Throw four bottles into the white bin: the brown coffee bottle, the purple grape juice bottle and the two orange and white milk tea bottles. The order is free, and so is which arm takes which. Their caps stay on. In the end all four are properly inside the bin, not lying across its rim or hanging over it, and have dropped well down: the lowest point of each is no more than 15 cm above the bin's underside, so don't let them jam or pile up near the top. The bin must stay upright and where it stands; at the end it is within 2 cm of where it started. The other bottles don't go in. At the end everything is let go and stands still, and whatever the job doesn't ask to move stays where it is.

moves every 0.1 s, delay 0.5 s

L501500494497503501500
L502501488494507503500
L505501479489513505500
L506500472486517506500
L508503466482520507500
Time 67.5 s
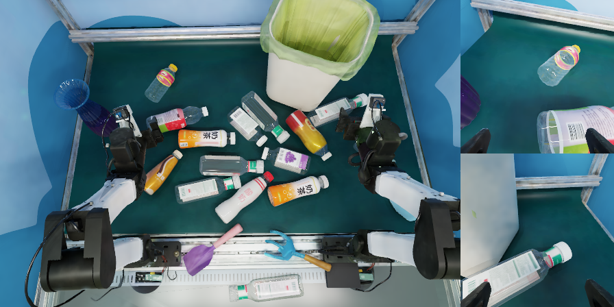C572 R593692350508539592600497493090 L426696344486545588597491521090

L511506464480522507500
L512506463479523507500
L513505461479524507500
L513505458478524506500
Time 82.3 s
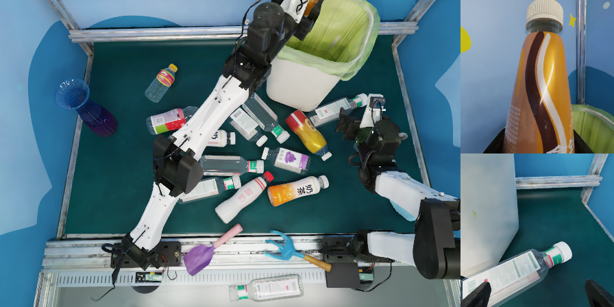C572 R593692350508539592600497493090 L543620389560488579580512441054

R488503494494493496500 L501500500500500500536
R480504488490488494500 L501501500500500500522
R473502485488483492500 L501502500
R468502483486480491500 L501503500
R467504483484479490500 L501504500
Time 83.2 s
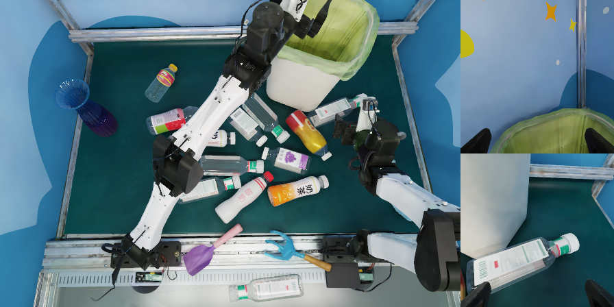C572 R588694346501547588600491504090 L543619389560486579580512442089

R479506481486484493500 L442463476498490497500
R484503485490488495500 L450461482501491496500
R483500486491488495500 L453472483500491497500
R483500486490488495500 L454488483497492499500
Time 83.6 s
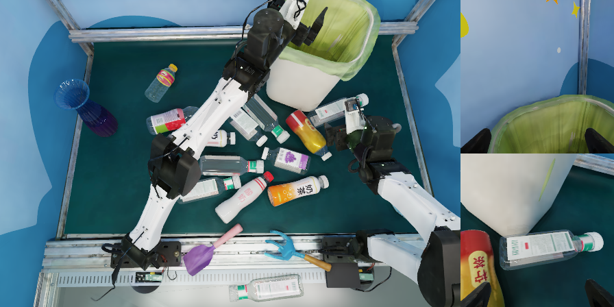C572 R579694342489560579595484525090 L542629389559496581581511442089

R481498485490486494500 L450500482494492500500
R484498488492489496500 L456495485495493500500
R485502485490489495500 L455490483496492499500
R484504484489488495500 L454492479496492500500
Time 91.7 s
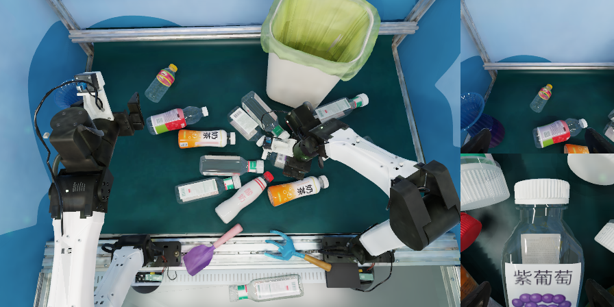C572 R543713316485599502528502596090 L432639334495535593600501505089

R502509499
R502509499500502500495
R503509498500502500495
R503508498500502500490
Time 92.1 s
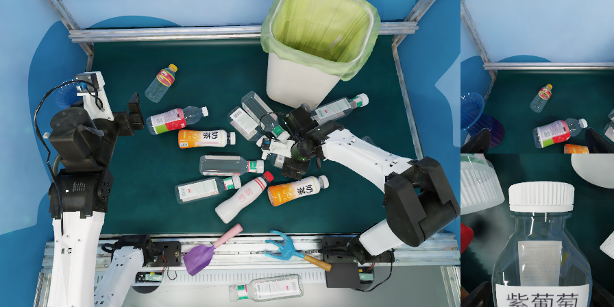C572 R542716316485599503527502596090 L432639334495535593600501505089

R503506498500502500490
R503505499500502500490
R503505498500502500490
R503505498500502500490
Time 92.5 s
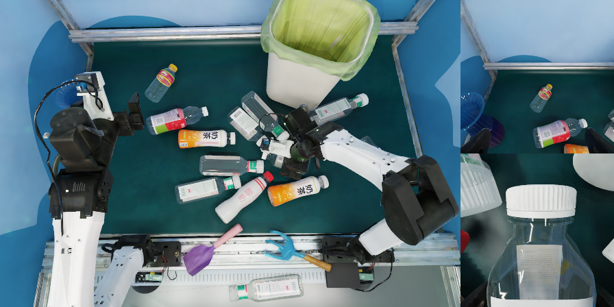C572 R541717317484599503527501596087 L432639334495535593600501505089

R503505498500502499490
R503505498499502499490
R503505498499502499490
R503505498500502500490
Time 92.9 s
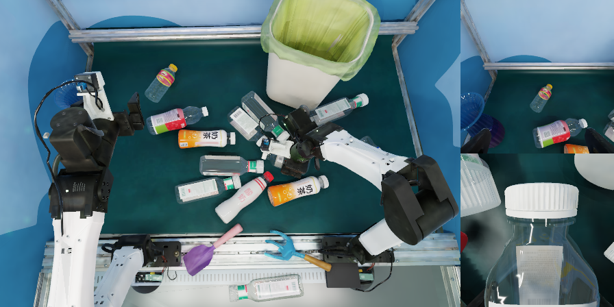C572 R541717317484599503527501596073 L432639334495535593600501505089

R503505498500502500490
R503505498500502499490
R503505498500502499490
R503505498500502500495
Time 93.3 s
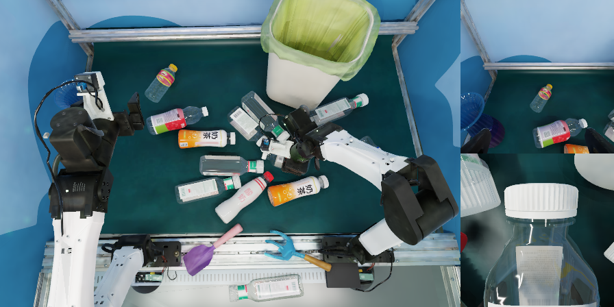C572 R541717317484599503527501596058 L432639334495535593600501505089

R503505498500502500495
R503505498500502500495
R503505498500502499505
R503505498
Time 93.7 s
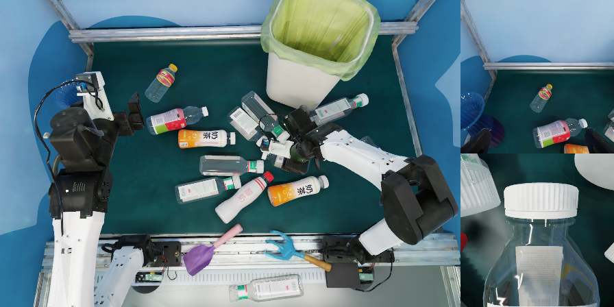C572 R541717317484599503527501596049 L432639334495535593600501505089

R503504498
R503504498
R503504498
R503504498
R503504498
R504490501502502501500
R504475504504503502500
R505453509508504504500
R503431514511505507500
R502416521514505508500
R502413523515506509500
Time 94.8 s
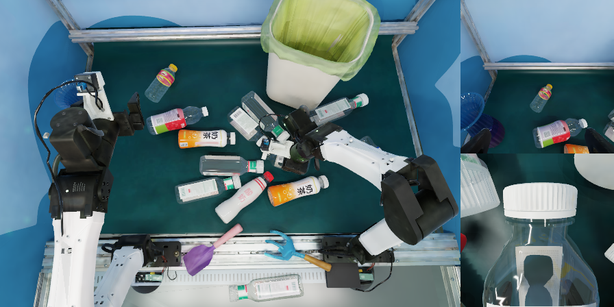C572 R541718317484599504527501596049 L432639334495535593600501505089

R504417518513505508500
R506421515512505507500
R506420514512505508500
R505417515514505509500
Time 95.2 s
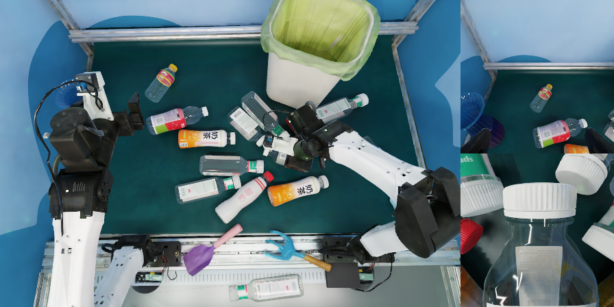C572 R541706318480598510529496595049 L432639334495535593600501505089

R506416515514505510500
R506415515515505510500
R507415516515506510500
R507416516515505510500
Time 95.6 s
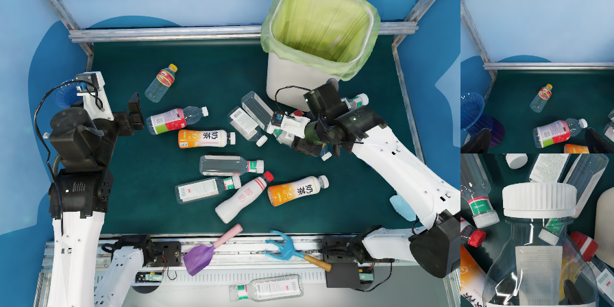C572 R541682326473593525534485593049 L432639334495535593600501505089

R508419521516505511500
R508425526515505511500
R511434535514505511500
R512437541515505511500
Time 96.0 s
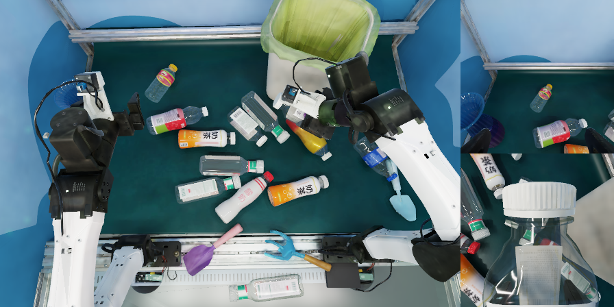C572 R542659332467586539540475588049 L432639334495535593600501505089

R513452544514504510500
R512465542513503509500
R510473542512501509500
R506474534512500507500
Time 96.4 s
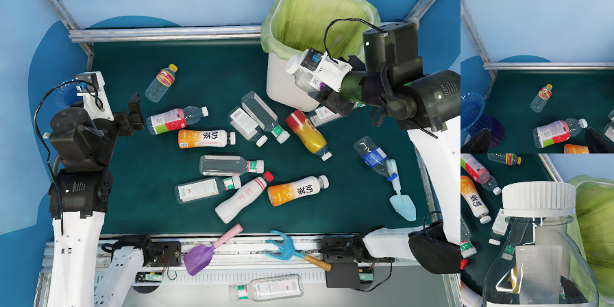C572 R544634340461574554548466581049 L432639334495535593600501505089

R505475537514500507500
R506478539514500507500
R509480546515500508500
R508480540514500506500
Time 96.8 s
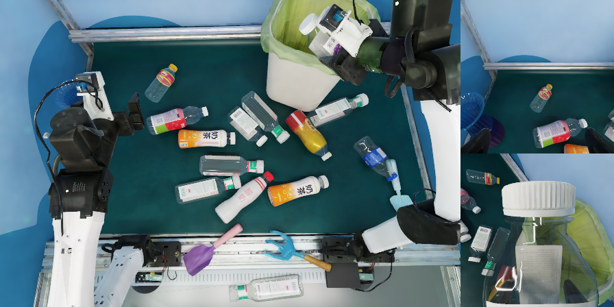C572 R549624353459567562555463575049 L432639334495535593600501505089

R506485539514500506500
R503484536514499506500
R504485536514499506500
R506491535512500505500
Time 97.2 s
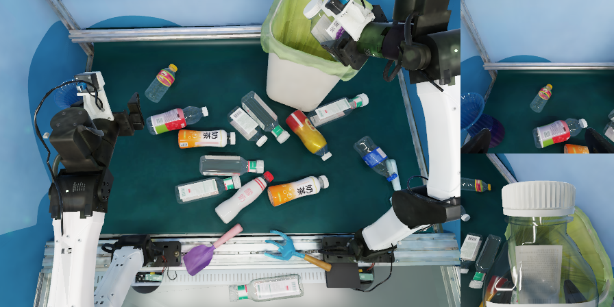C572 R551625363457563565558464573049 L432639334495535593600501505089

R504491528510500504500
R504489523510500504500
R503486520510500504500
R504486518509500504500
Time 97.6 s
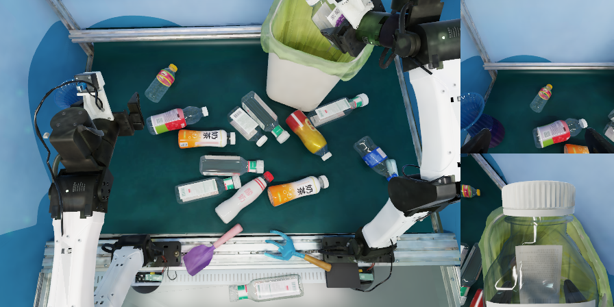C572 R553628374455558568560464571049 L432639334495535593600501505089

R504487517508501504500
R504488516508501504500
R504487515508501503500
R505487515508501503500
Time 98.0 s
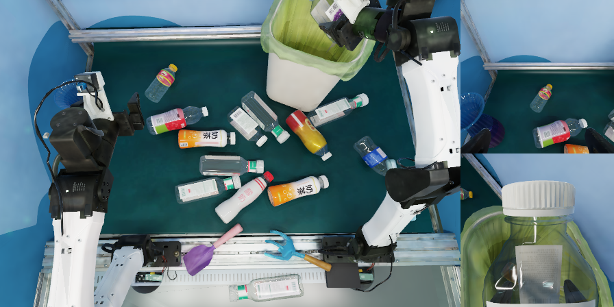C572 R554631380454556569561463571049 L432639334495535593600501505089

R505487515508501503500
R505486513508501503500
R504484510508500503500
R503483508508500503500
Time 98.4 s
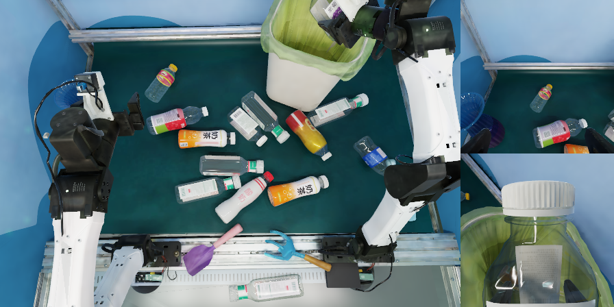C572 R554633384453555569561464570049 L432639334495535593600501505089

R503483508507500502500
R503483507507501502500
R503482507507501502500
R504481506507501502500
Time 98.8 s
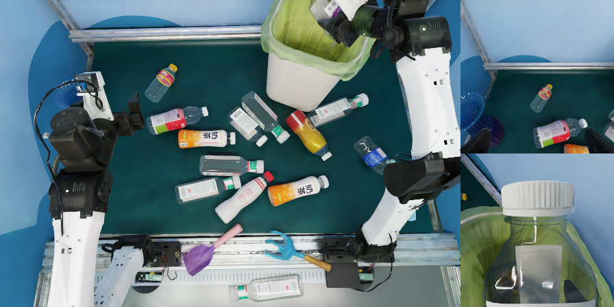C572 R554634386453554570562464570049 L432639334495535593600501505089

R504480506507501502500
R504480506508501502500
R504480506507501502500
R503480506507501502500
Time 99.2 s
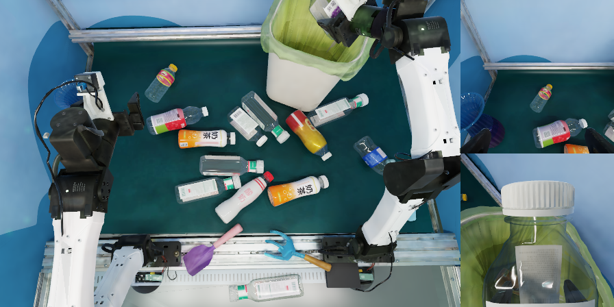C572 R554635386452554570562464570049 L432639334495535593600501505089

R504480506507501502500
R504480506508501502500
R504480506508501502500
R503479506508501502500
R504480505507501502500
R504480505507501502500
R504480505507501502500
R504480505508501502500
R504480505507501502500
R503481505507500502500
R502482504506500501500
R502482504507500501500
R502482504506500501500
R502484503506500501500
R502484503506500501500
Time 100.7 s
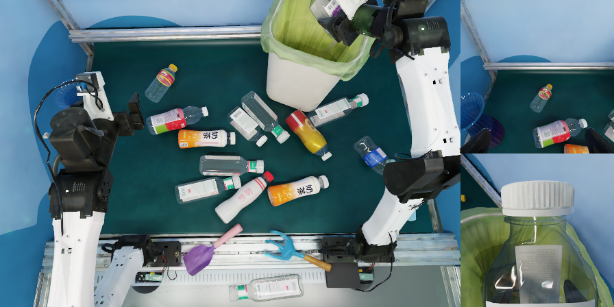C572 R555635387452553570562464569049 L432639334495535593600501505089

R502485503506500501500
R502485503506500501500
R502485503506500501540
R502485503506500501540
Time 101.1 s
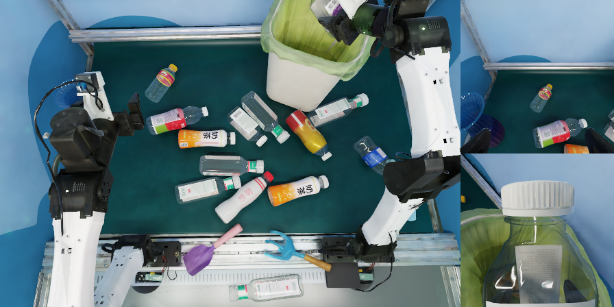C572 R555634387452552570562464569049 L432639334495535593600501505089

R502485503505500501525
R502487502504501501500
R502489501504501501500
R501491501503500501500
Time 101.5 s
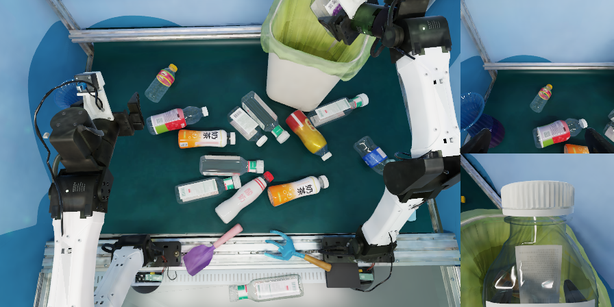C572 R554634387452552571562463569057 L432639334495535593600501505089

R501492500
R499488487501499499500
R497483474500497497500
R496480460499495495500
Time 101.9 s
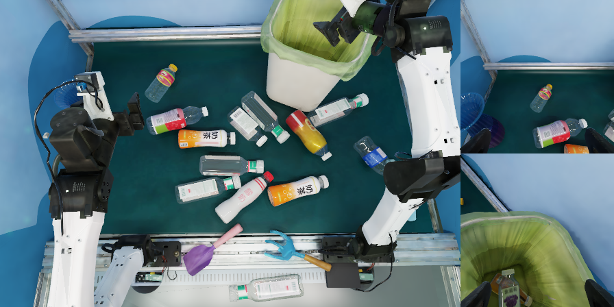C572 R555632388452550572562462568090 L432639334495535593600501505089

R494476448498493494500
R493474442498492493500
R493482455498493495500
R492494455496492493500
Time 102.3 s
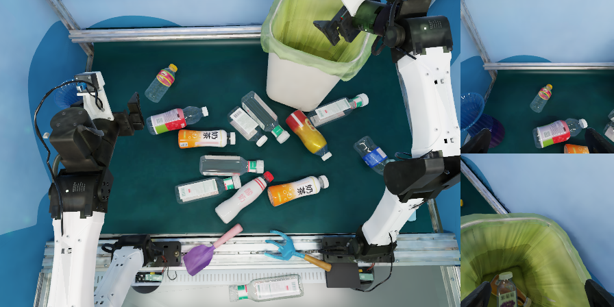C572 R555632388452550572562462568090 L432639334495535593600501505089

R492503453494492492500
R491506446493491491500
R493501456495493493500
R495502455496492492500
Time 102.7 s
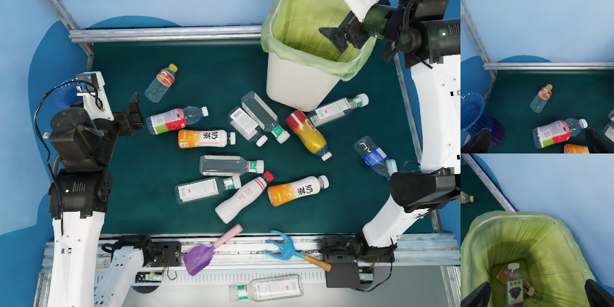C572 R555625377451552570558460571090 L432639334495535593600501505089

R496509455495492491500
R494518448493490489500
R495512459495492491500
R498513460495493490500
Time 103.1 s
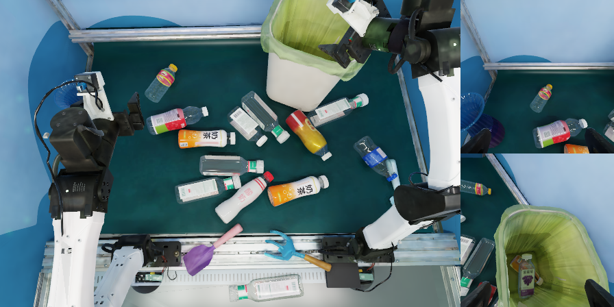C572 R552626365449559563551461577090 L432639334495535593600501505089

R500518460495493489500
R499527453492491488500
R500519463494493490500
R502520465495493490500
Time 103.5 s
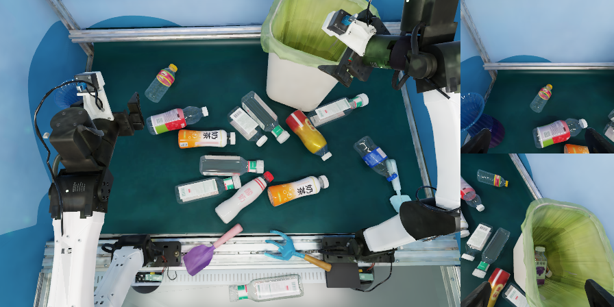C572 R550628354448564556542461582090 L432639334495535593600501505089

R503526465494493489500
R503535459492491487500
R503524468494493490500
R504524470495493490500
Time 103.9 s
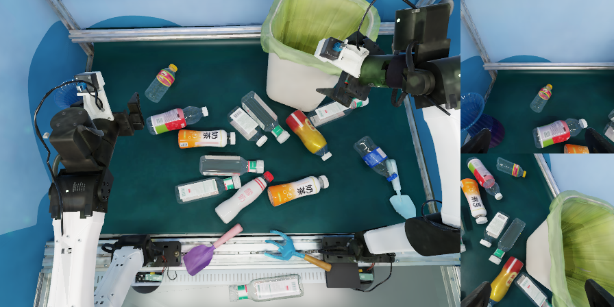C572 R549634343449571549532463587090 L432639334495535593600501505089

R505528469494492489500
R505537464493491488500
R505526472495493490500
R506527472495493490500
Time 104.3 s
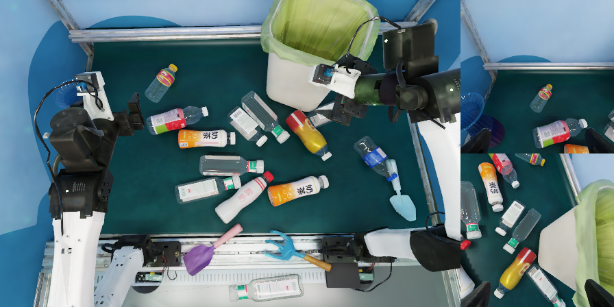C572 R548641335452577541523466591090 L432639334495535593600501505089

R506528473495492490500
R506538467492490488500
R506527475495492491500
R506527476495492490500
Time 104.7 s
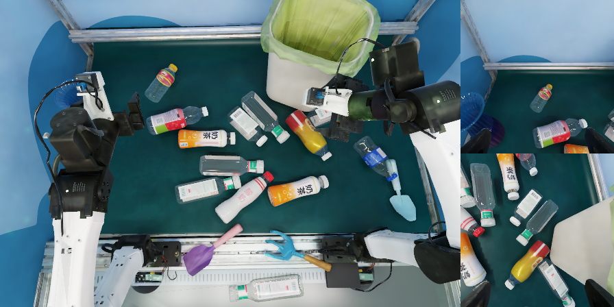C572 R548650327455583533514471595090 L432639334495535593600501505089

R507529474495492490500
R507536469493490489500
R507527475495492491500
R508526477495492491500
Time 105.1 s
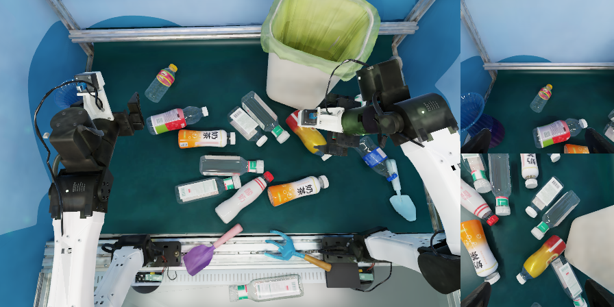C572 R549660320459588524506476597090 L432639334495535593600501505089

R508528475495491490500
R509536469493490489500
R508528475495492490500
R509527476495492490500
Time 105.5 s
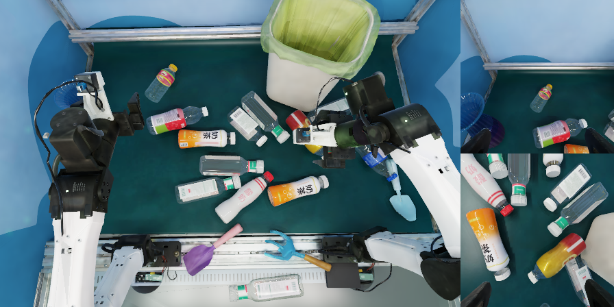C572 R550670314464592516497482598090 L432639334495535593600501505089

R509525477496492491500
R510528474494492490500
R510526476494492491500
R509518481496493492500
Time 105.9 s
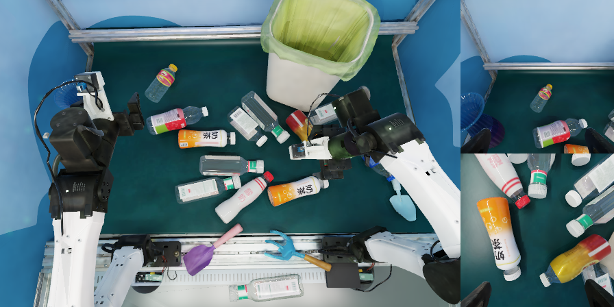C572 R550679308470595508489488599090 L432639334495535593600501505089

R509515483496494493500
R509513483496494493500
R509513483495495493500
R509512483495495493500
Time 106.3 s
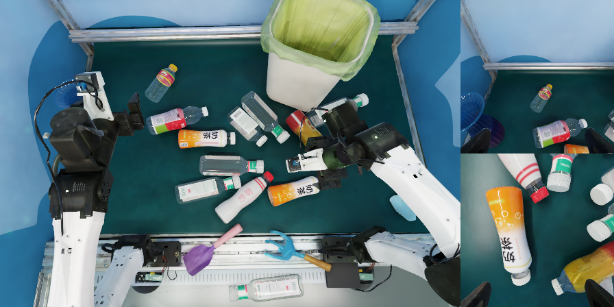C572 R551688303475597503483493598090 L432639334495535593600501505089

R509512484495495493500
R509512483495495493500
R510513483495495493500
R510512483495496493500
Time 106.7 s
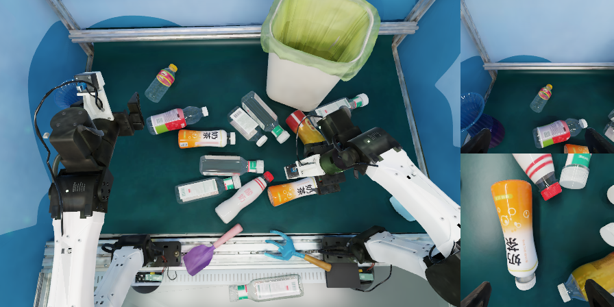C572 R551692301478597500479495598090 L432639334495535593600501505089

R510509485495496494500
R509506487496497494500
R509505488496497495500
R509505488496497495500
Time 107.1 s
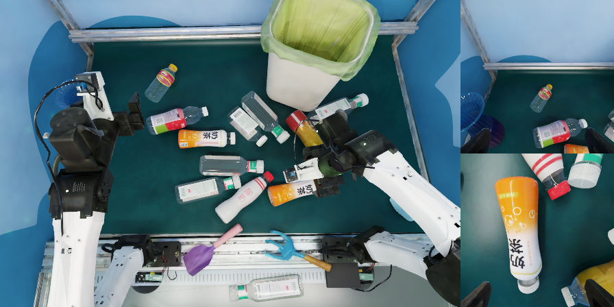C572 R551694299479598499477496597090 L432639334495535593600501505089

R509505487495497495500
R509504487495497494500
R509504487495497494500
R509504487495497495500
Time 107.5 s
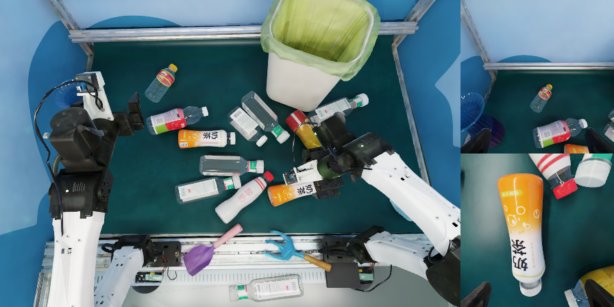C572 R552696298480598499476497597090 L432639334495535594600501505089

R509504487495498495500
R509504487495498495500
R509504487495498494500
R509504487495498495500
R509504487495498495500
R509504487495498495500
R509504487495498495500
R509504487495498495500
R509504487495498495500
R508503489496498495500
R505502492497498497500
R503501495
R502501497
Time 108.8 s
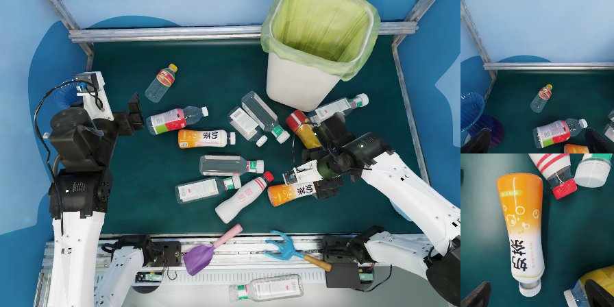C572 R552696298480598499475497597090 L432639334495535594600501505089

R501500498
hold
hold
R499512498499499499500
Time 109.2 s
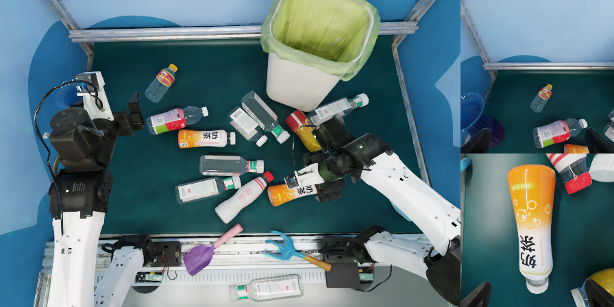C572 R553697296484599495474500596090 L432639334495535594600501505089

R498524498500498499500
R496535498
R493535503
R491526508503500502500
R490521511504501503500
R490518510504501503500
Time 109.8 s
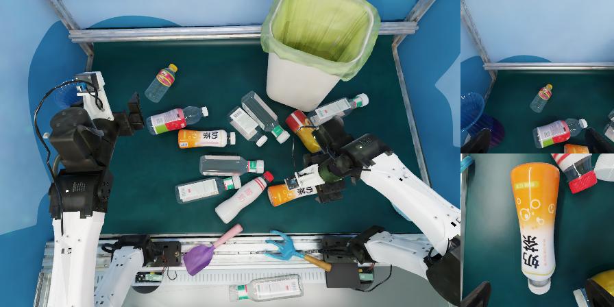C572 R554698295485599494473502596090 L432639334495535594600501505089

R492516508503501502500
R492514507503502502500
R493511507503502502500
R494511506502502502500
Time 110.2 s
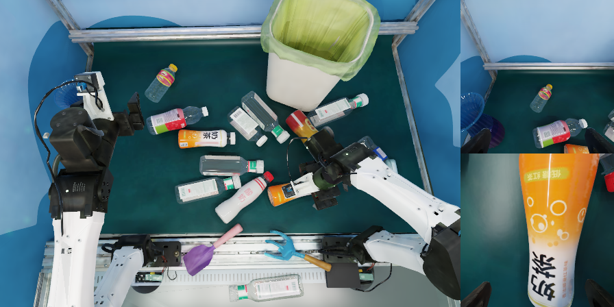C572 R554709292487599491470505595090 L432639334495535594600501505089

R494510505502502502500
R495511505
R495508504
R495506505
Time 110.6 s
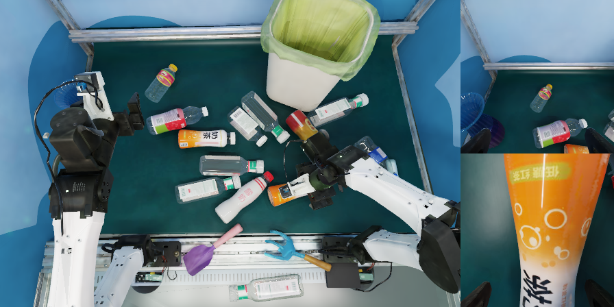C572 R553714293487599492469504595090 L432639334495535594600501505089

R495505504
R496505504501502501495
R496504503501502501495
R496503503501502501490
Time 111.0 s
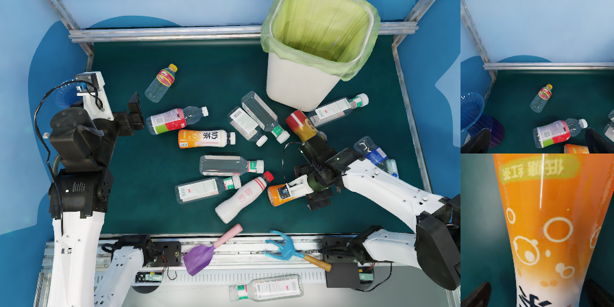C572 R552717293486599493469503595090 L432639334495535594600501505089

R497502503500502501490
R498502503500502500490
R498502503500502500490
R498501503501502501490
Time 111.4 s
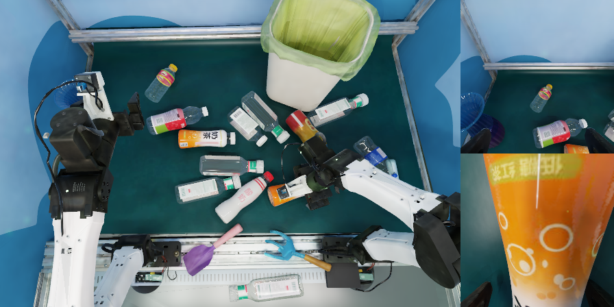C572 R552718293486599493469502595087 L432639334495535594600501505089

R497501503501502501490
R497501503501502501490
R497501503501502501490
R498501503501502501490
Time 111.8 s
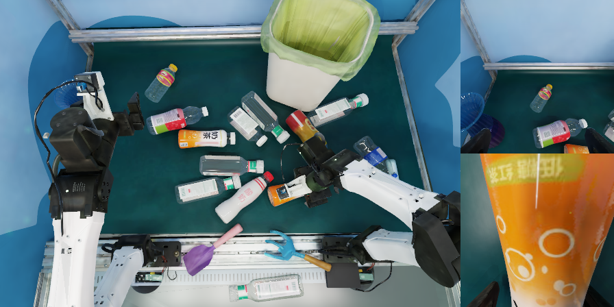C572 R551718293486599493469502595072 L432639334495535594600501505089

R498501503501502501490
R498501502500502500490
R498501502500501500490
R498501502500501500490
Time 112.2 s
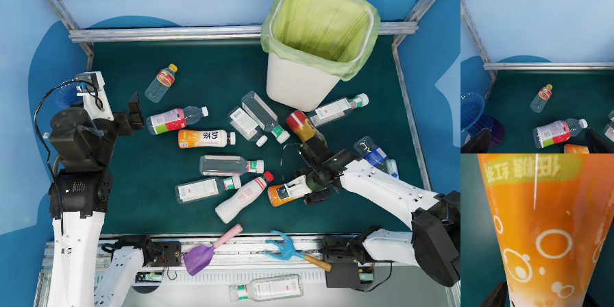C572 R551718293486599493469502595057 L432639334495535594600501505089

R498501502500501501495
R498501502500501501495
R498500502500501501495
R498501502500501500505
